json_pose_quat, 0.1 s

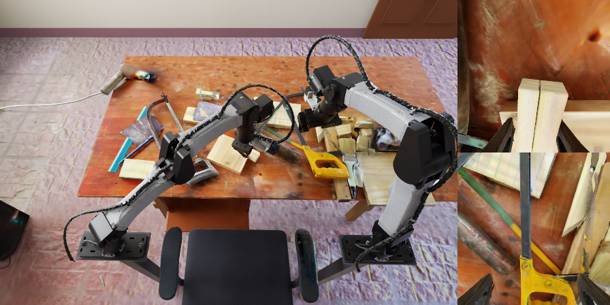R 370 -235 123, 21 5 -98, 24 -97 0, 85. L 333 -16 35, 1 -10 -100, -89 45 -5, 43. Camera -194 34 858, 53 2 -85, 2 -100 -1
{"right": {"position": [0.370, -0.235, 0.123], "rotation": [0.011, -0.987, -0.120, -0.109], "gripper": 0.085}, "left": {"position": [0.333, -0.016, 0.035], "rotation": [0.020, 0.522, -0.851, 0.044], "gripper": 0.043}}

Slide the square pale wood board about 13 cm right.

{"right": {"position": [0.370, -0.234, 0.123], "gripper": 0.084}, "left": {"position": [0.326, -0.012, 0.030], "rotation": [0.031, 0.520, -0.853, 0.023], "gripper": 0.036}}
